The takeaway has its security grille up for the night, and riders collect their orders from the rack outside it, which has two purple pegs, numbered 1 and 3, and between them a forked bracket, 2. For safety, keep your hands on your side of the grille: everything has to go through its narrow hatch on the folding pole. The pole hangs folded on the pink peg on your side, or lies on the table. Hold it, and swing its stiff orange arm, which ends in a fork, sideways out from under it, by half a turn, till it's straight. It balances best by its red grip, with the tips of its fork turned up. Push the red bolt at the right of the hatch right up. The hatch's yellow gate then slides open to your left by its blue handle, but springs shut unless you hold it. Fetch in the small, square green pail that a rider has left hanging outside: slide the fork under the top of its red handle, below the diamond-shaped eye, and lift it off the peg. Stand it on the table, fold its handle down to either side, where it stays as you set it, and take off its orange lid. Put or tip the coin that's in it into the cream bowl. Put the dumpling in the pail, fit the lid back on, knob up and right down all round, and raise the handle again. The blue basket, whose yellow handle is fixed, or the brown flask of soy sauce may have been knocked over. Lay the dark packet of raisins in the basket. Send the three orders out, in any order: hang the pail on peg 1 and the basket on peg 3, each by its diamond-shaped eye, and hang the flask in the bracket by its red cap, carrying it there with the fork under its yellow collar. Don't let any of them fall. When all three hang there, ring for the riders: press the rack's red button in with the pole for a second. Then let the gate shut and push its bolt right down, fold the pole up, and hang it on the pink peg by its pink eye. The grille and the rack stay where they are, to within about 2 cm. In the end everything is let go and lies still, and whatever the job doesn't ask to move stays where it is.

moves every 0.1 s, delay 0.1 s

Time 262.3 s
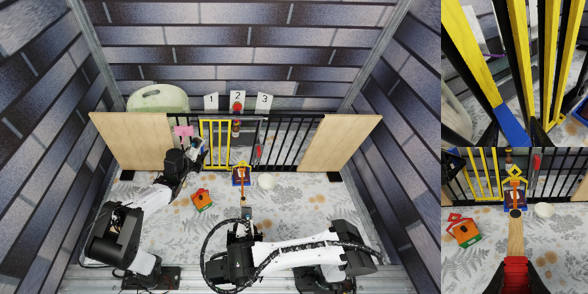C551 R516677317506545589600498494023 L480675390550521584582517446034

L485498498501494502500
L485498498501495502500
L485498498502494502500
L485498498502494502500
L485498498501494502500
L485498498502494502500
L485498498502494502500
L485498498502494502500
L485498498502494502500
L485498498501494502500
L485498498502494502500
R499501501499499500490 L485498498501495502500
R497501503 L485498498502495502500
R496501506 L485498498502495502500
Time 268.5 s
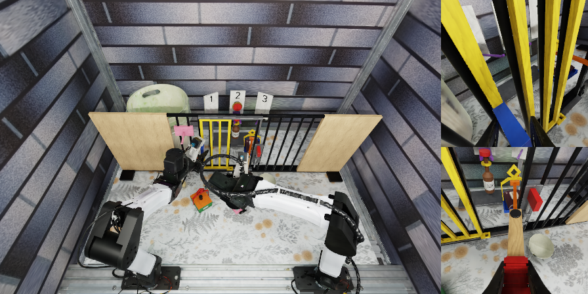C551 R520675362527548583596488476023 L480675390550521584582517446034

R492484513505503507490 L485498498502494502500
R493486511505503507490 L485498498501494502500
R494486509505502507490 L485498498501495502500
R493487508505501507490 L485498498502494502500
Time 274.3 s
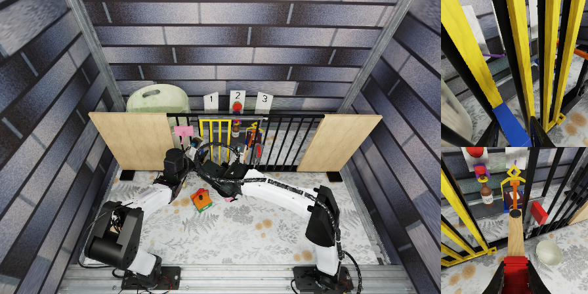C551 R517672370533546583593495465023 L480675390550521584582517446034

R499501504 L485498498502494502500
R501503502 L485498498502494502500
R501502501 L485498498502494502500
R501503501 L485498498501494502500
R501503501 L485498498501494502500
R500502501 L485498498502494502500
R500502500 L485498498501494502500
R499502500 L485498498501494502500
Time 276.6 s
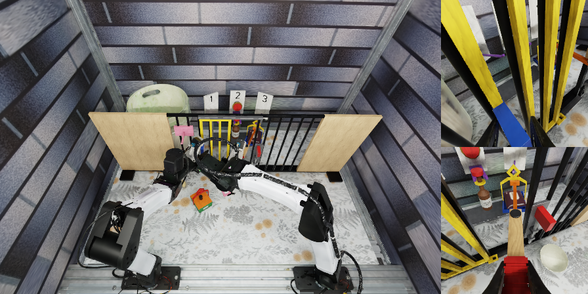C551 R517673375536545581592496461023 L480675390550521584582517446034

R498498500 L485498498501494502500
R498498500 L485498498502494502500
R498498500 L485498498502494502500
R498498500 L485498498501494502500
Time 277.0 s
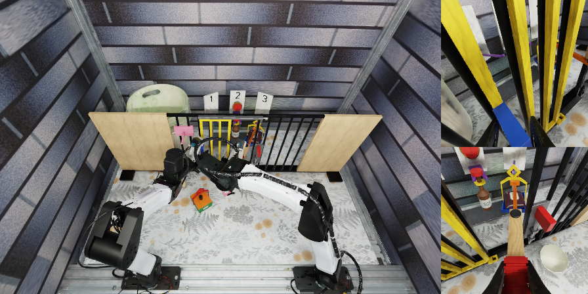C551 R517673375537545581592496461023 L480675390550521584582517446034

R498499499 L485498498501494502500
R499500499 L485498498502494502500
L485498498502494502500
L485498498502494502500
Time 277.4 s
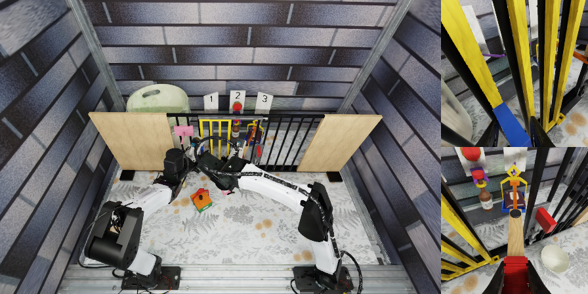C551 R516673376536545582592497461023 L480675390550521584582517446034

L485498498501494502500
L485498498501494502500
L485498498502494502500
L485498498501494502500
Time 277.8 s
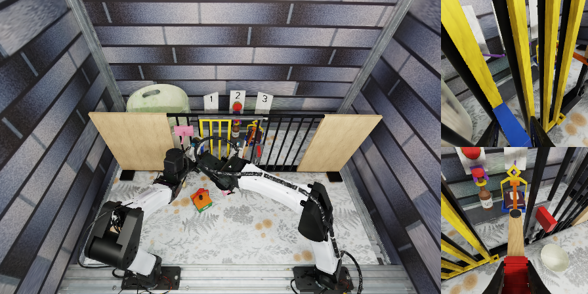C551 R516673375536546581592497461023 L480675390550521584582517446034

L485498498502494502500
L485498498502494502500
L485498498501494502500
L485498498502494502500
L485498498501494502500
L485498498501495502500
L485498498502494502500
R501500504501501500490 L485498498502494502500
R501500508501502501490 L485498498501494502500
R502500511501503501490 L485498498501494502500
R502499514502504502490 L485498498502495502500
R502503510501503500490 L485498498502494502500
R501508506500502499490 L485498498501494502500
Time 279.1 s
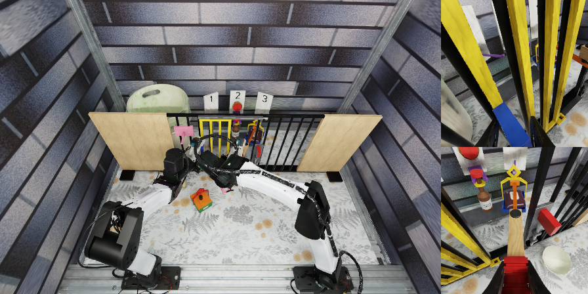C551 R517674379538546580591497459023 L480675390550521584582517446034

R500511502499501497490 L485498498501494502500
R500512502499501497490 L485498498502495502500
R501512502498501497490 L485498498502494502500
R501508501 L485498498501494502500
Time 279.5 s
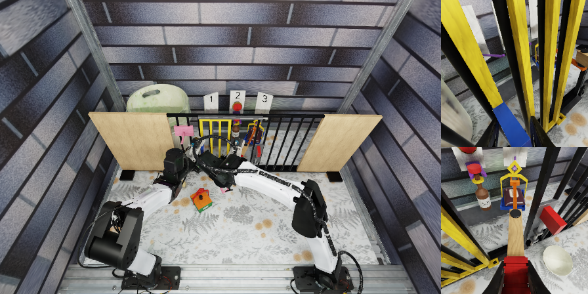C551 R516677379539546580591495459023 L480675390550521584582517446034

R502507501 L485498498501494502500
R502507501499501498490 L485498498502495502500
R502509501 L485498498502494502500
R501511501499501497490 L485498498501494502500
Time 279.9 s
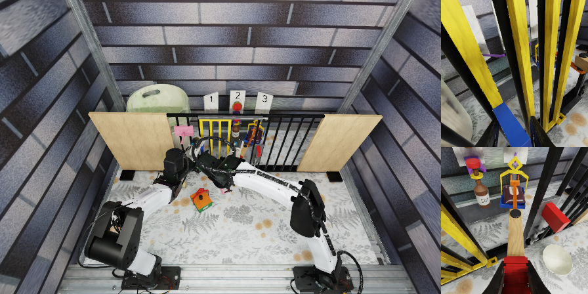C551 R516679379540547579591493459023 L480675390550521584582517446034

R502509501 L485498498501494502500
R502507501 L485498498501495502500
R503504500 L485498498502494502500
R503502500 L485498498502494502500
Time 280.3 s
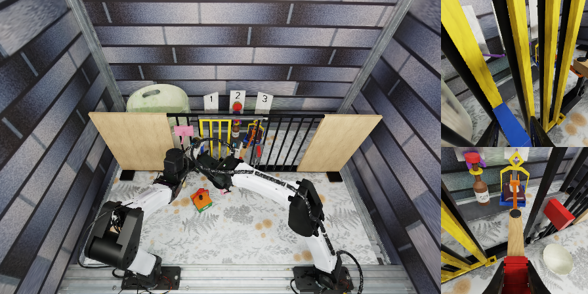C551 R516681379540547579591491459023 L480675390550521584582517446034

R503502500 L485498498501494502500
R503502500 L485498498501494502500
R503502500 L485498498501494502500
R503502500 L485498498501494502500
R502502500 L485498498502495502500
R502502500 L485498498502494502500
R501502500 L485498498501494502500
L485498498501494502500
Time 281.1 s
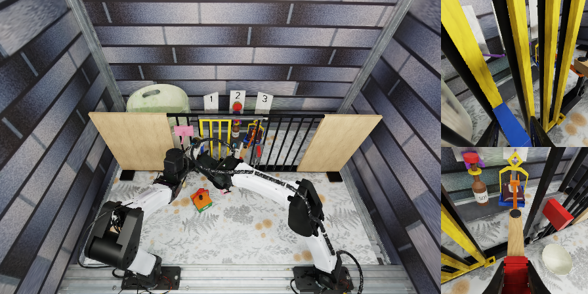C551 R516681379541546579590490458023 L480675390550521584582517446034

L485498498501494502500
L485498498502495502500
L485498498502495502500
R500501498 L485498498502494502500
R500501497499499500490 L485498498502494502500
R500502494499498499490 L485498498501494502500
R499502491499497499490 L485498498502495502500
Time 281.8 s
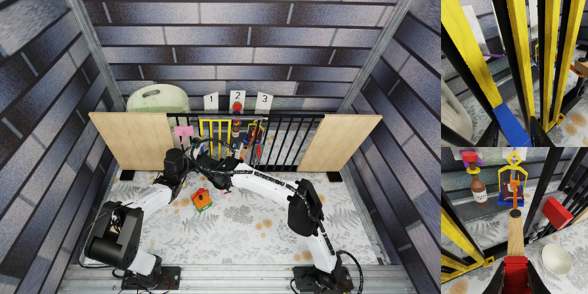C551 R517682379542546578590489458023 L480675390550521584582517446034

R498499488499497499490 L485498498502494502500
R497494487500496501490 L485498498501494502500
R495489483500495501490 L485498498501494502500
R496489479499494501490 L485498498501494502500
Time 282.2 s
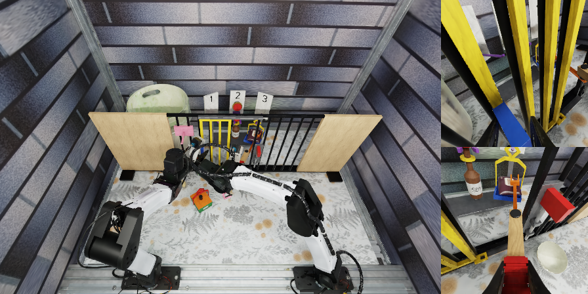C551 R518686377544545578590483459023 L480675390550521584582517446034

R493486474498493503490 L485498498502494502500
R491485471498492503490 L485498498501494502500
R486482468499490506490 L485498498501495502500
R484480466500488508490 L485498498501494502500
